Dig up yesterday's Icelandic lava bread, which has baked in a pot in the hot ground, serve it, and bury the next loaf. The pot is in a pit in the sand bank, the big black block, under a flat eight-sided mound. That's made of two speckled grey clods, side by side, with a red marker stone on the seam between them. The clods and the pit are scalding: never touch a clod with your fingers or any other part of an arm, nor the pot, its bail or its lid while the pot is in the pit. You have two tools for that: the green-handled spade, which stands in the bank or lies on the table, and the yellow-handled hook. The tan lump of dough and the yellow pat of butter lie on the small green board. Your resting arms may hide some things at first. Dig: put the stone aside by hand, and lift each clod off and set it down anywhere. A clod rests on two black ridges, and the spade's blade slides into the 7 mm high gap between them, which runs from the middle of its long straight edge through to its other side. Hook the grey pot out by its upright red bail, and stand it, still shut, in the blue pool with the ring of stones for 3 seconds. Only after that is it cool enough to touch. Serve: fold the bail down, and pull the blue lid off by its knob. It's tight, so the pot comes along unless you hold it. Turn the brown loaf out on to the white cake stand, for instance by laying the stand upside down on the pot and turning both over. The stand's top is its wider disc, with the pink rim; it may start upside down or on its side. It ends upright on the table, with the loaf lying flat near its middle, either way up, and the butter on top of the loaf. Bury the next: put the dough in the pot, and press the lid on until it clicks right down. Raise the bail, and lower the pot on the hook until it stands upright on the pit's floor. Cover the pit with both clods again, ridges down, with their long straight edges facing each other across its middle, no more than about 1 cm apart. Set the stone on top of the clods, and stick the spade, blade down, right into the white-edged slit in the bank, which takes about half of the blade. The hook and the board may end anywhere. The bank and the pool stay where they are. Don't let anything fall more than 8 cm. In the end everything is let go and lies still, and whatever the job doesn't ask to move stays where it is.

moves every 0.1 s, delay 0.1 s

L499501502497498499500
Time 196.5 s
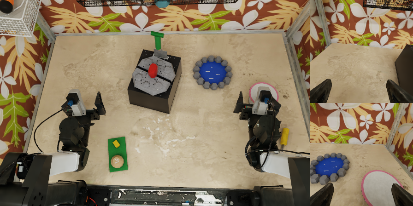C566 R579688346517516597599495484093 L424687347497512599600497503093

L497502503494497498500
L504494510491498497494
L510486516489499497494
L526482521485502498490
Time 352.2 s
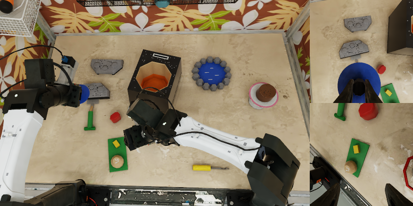C566 R463696301454588507580538546072 L423668338509584553597504477020

R467527471529483470500
R473526473522486479500
R479524475514490486500
R496514489509496490500
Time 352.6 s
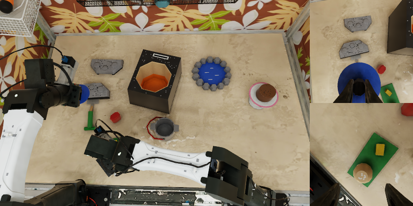C566 R449703289468593517575514565072 L423668338509584553597504477020

R503504502506499494500
R508499507505501495500
R508497507505501496500
R507497507504501497500
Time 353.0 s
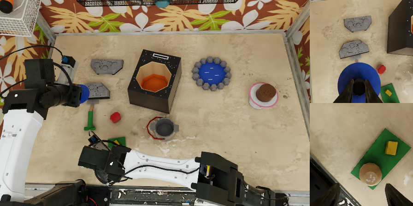C566 R447706287471594519573509568072 L423668338509584553597504477020

R506497506504501497500
R505497505503501497500
R504497503
R502499502
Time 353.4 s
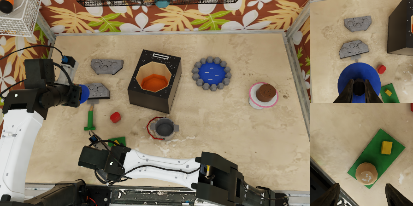C566 R448706288473594522573505568072 L423668338509584553597504477020

R502501500
hold
hold
hold
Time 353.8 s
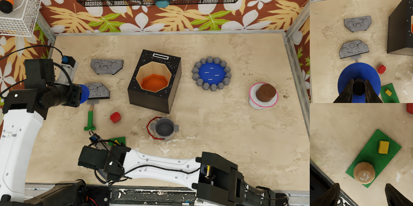C566 R449705288475594523574504567072 L423668338509584553597504477020

hold
R499510501499499499500
R500520503499499497500
R499526503499500496500
R499528504499501496500
R497524504499501497500
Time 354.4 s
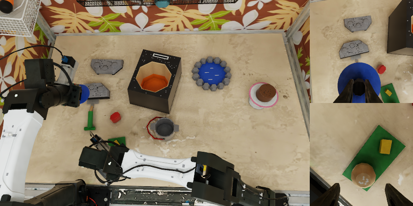C566 R450712288479595522574501568072 L423668338509584553597504477020

R496519505499501498500
R495511504
R497506503
R499503502
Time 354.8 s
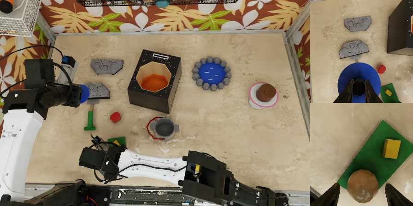C566 R449716289482596521574499567072 L423668338509584553597504477020

R499501502
R498501502
R499501502
R499501501
R499502500
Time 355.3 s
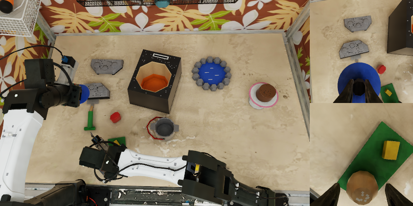C566 R449716290481596521574500567072 L423668338509584553597504477020

R500502499
R500502499
hold
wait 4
R500500499500500500462
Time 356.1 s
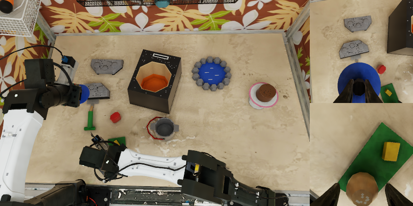C566 R449717290481596521574500567072 L423668338509584553597504477020

R500500499500500500462
R500500499500500500478
R500500499500500500489
R500500499500500500489
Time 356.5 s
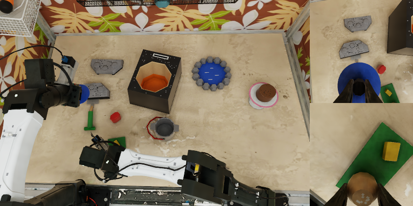C566 R449717290481596521574500567046 L423668338509584553597504477020

R500500499500500500489
R502488497499498501490
R503476495499496503490
R513465500498494500490
R523455504498493497490
R539449520498488494490
R551447533498484492490
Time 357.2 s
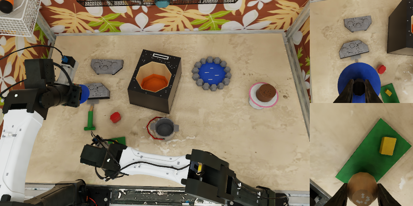C566 R454711290484597517570499571046 L423668338509584553597504477020

R560452541497481491490
R566461541496479490490
R570472534494477489490
R572479528491475489490
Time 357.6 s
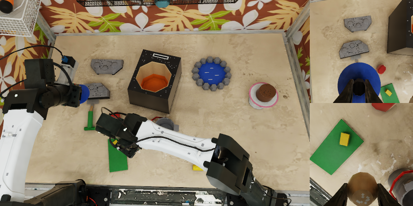C566 R472700307489599513560496580046 L423668338509584553597504477020

R565485526492476492490
R558487527494477496490
R544492519496485498490
R531496512498492499490
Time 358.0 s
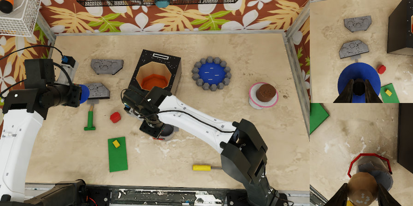C566 R489700318495600506548497588046 L423668338509584553597504477020

R517495502499495500490
R507492496499496501490
R502488495500497502490
R501488495500498503490
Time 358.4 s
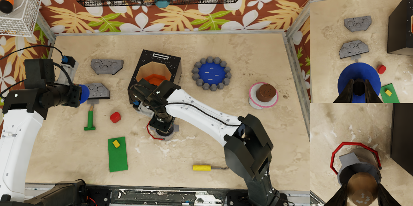C566 R495702320498600503545498589046 L423668338509584553597504477020

R501487495500498503490
R501488495500498503490
R501489495
R502492496
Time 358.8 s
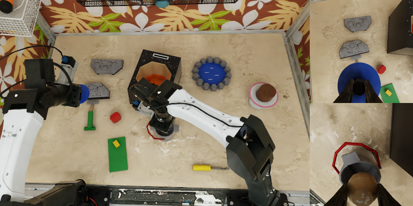C566 R494699320495600504544499590046 L423668338509584553597504477020

R502498497
R502502497
R502503498
R502502499
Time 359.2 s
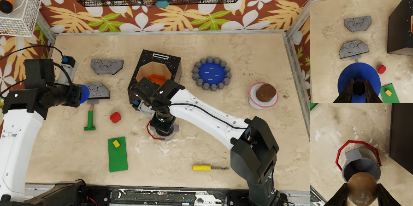C566 R494698320494600504543499590046 L423668338509584553597504477020

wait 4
R500506500499499498490
R500511499498498497490
R500517499497499496490
R500522500497500495490
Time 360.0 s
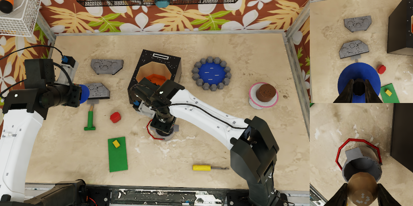C566 R495699319495600503543499590046 L423668338509584553597504477020

R500526500496501494490
R500527500496500494490
R499525500496500494490
R499524501497500495490
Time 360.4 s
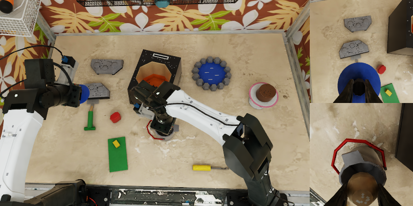C566 R496704319499600499542501591046 L423668338509584553597504477020

R498518502498500496490
R497511502
R497507503500500499514
R496505503500501499507
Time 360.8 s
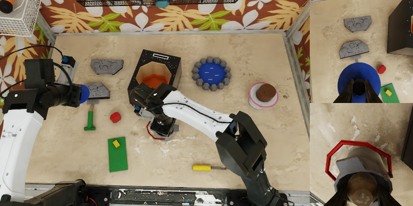C566 R496708318502600497542502591047 L423668338509584553597504477020

R496505503
R497506502
R499506501
R500505500
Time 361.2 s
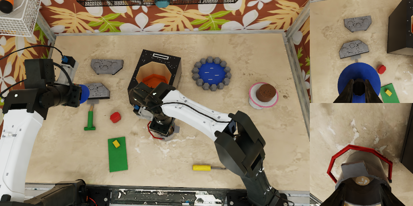C566 R495708319502600497542502591053 L423668338509584553597504477020

R499502501
R499502501
R499502501
R500502501
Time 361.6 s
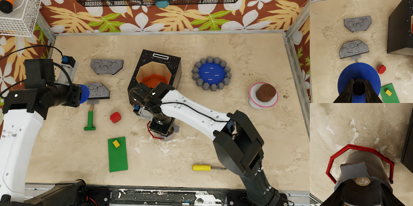C566 R495709319503600496543502590053 L423668338509584553597504477020

R500502500
R500502500
R500502500
hold
hold
hold
R500502499
R501502499
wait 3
R502490499501500502500
R503478498503500504500
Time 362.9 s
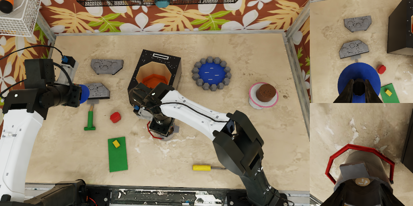C566 R496709319504600497543502590052 L423668338509584553597504477020

R503466500506501506500
R502454503509502507500
R492453506511505509500
R484458507512508509500
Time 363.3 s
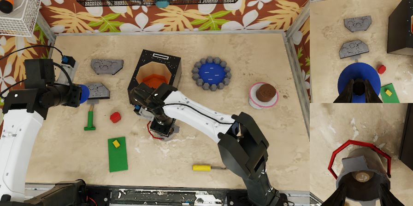C566 R496705319500600500544500590052 L423668338509584553597504477020

R465470506514515511500
R450477506516521514500
R435479501517526517500
R427483497515530519500
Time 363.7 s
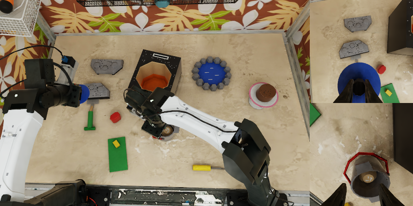C566 R486700318494599511554494584052 L423668338509584553597504477020

R425486492513531520500
R427485488511531521500
R431488486508527522500
R432490485506523523500
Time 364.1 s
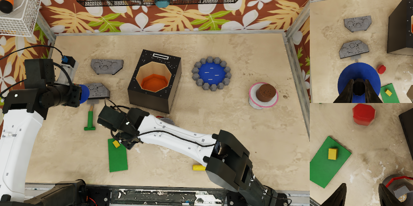C566 R460701310482595526575496566052 L423668338509584553597504477020

R451503491504516517500
R467514497503510511500
R482516505502506506500
R489515509502504503500
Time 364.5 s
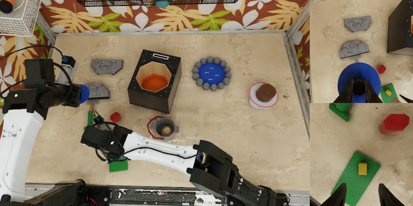C566 R449707304476593528581503559052 L423668338509584553597504477020

R493512512502503501500
R494511513502502500500
R494510513502502500500
R493508513502502500500
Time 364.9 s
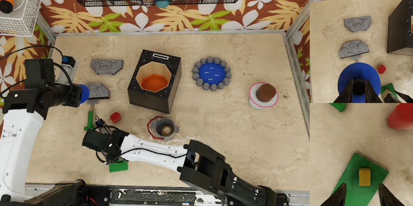C566 R448718304480594527581501558052 L423668338509584553597504477020

R492498513503502502500
R495497512502502502500
R498497511
R498497511
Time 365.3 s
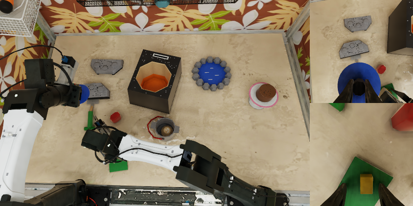C566 R447718305479594528581501558052 L423668338509584553597504477020

R498497510
R498497510
R499497510
R499497508
R500497505
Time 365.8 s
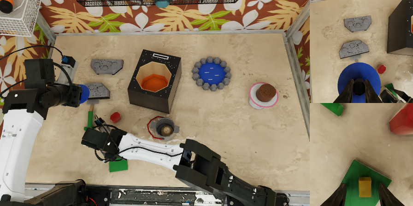C566 R446718307479594528582501557052 L423668338509584553597504477020

R500497502
R500497500
R500497499
R500498499
R500498499
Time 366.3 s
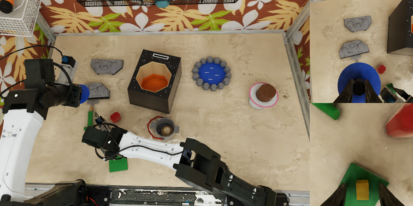C566 R446718307479593529582501557052 L423668338509584553597504477020

R500498499
R500498499
R500498499
R500498499
R500498499
R500498499500500500460
R500498499500500500460
R500498500500500500466
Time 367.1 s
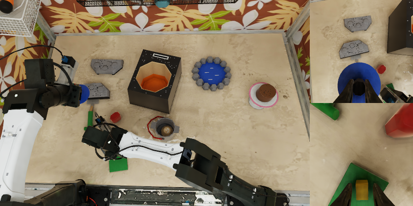C566 R447718307479593529583501557017 L423668338509584553597504477020

R500498500500500500484
R500498500500500500484
R500498500500500500484
R499498500
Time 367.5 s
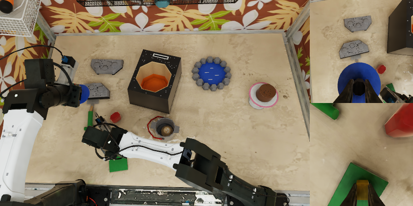C566 R447718307480594529583501557017 L423668338509584553597504477020

R499498500
R498498500
hold
R500487499501498502490 L499491497497498500490
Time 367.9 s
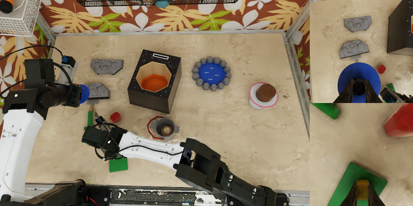C566 R447718307480594529583501557017 L423668338509584553597504477020

R501474498501496503490 L498481494494496500490
R512459500499496501490 L498462487492495500490
R522444502498497498490 L499450479491495500490
R533434511498498499490 L503452464489493500490
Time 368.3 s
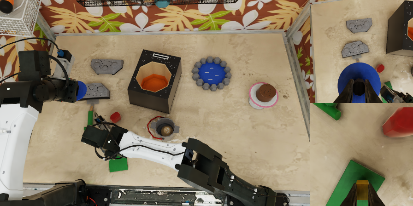C566 R448714307480594529581500558017 L422659338508585552598504479020

R541431523498500501490 L507461451488492499490
R551438531498501502490 L513480443487489498490
R557448533498501502490 L518491441488486498490
R562462529497501500490 L523504444491482498490
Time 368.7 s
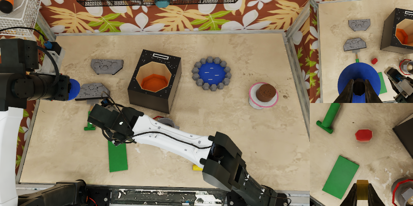C566 R462691318479593531584501555017 L426645326505588547599501486020

R562470526497500500490 L524512451494478499490
R563475524497500500490 L531526467498476499490
R564477523497500501490 L536536482501475499490
R564479523499501503490 L544541495505477499490
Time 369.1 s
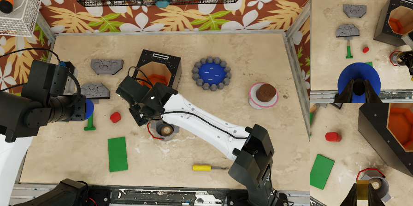C566 R481684328482593531587500550017 L438649313502590543600500495020

R564481523500501504490 L549539503509478498490
R564485523501502504490 L553537506513481496490
R562487525502502505490 L556538506514484496490
R563491523503502505490 L556539504514486495490
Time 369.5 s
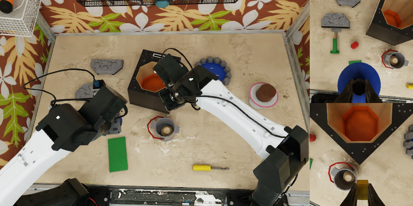C566 R509678338485593533591500541017 L459666309498589546600500505020

R564494521503502505490 L557538503515488494490
R565497518503502504490 L558541502514493493490
R565497518504502504490 L558545502512498493490
R566500516505502504490 L540546504508499498490
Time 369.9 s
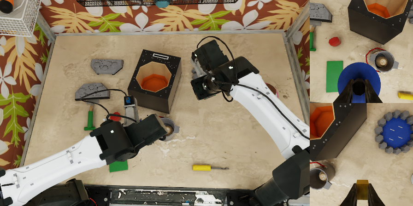C566 R534678345488593535595500532017 L478681306500585553600496506020

R566502515505502504490 L523545505504498503490
R566503513506502504490 L508528506503497503490
R565504514506502503490 L500513505504498502490
R565506512507502503490 L496501503504498501490
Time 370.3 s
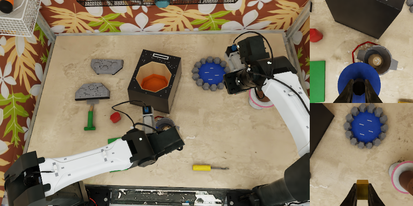C566 R561680349493592538598499521017 L486693306500585553600496506020

R565507512508503502490 L495499502504498502490
R565510509507504501490 L493499501503498503490
R564511509507505500490 L492499501503498503490
R543514505504503501490 L493500501502499503490
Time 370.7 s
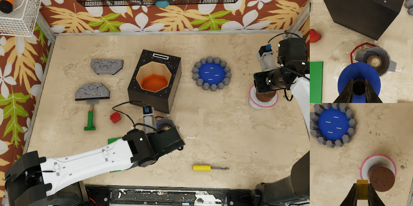C566 R587683350499591542600496509017 L486692307500584555600495507020

R524521501500501503490 L494500500501499503490
R504525499497498504490 L496500500
R496526498495497504490 L497500500
R494523499495497505490 L498500499
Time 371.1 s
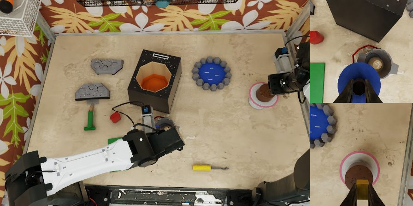C566 R594688350501592540600496506017 L485692308499583556600496508020

R494522500496498505490
R494517500497498505490
R494511500499498504490
R494507500500498504490
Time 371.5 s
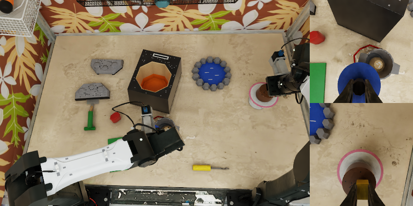C566 R594692349500593536600497506017 L484693308498583556600497508020

R494506500500498504490
R494506500500498504490
R494506500501498504490
R495506500500498503490
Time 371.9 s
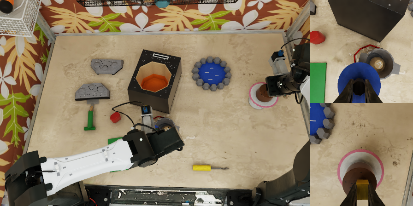C566 R594693350500593536600498506017 L484693308498583556600498508020

R496504499
R498501500
hold
hold
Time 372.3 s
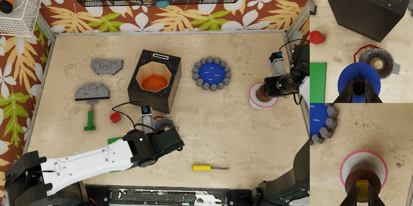C566 R592694350497593536600500508017 L484693308498583556600498508020

hold
hold
R501500500500501500526 L510500508500499500490
R501500500500501500526 L519501516
R500500500500500500522 L528501523501497499490
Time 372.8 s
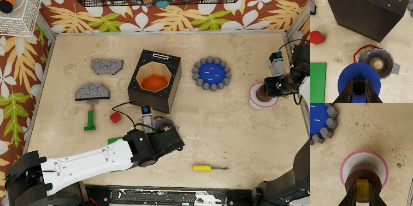C566 R592694350497593536600500508040 L486692309498583556600497508020

L531504526500497500490
R501490496502502500500 L524508524500497500490
R501480491504504499500 L519510520500497501490
R502470489506505498500 L511514512499498502490
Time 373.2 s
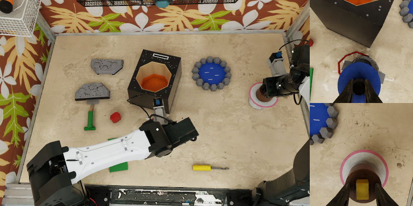C566 R593694349497593536600501508041 L495693315497583556599497510020

R503461489508505496500 L507515508499499503490
R499462495507508497500 L504512506
R496469499505511498500 L503507505
R488473504504515499500 L503504506
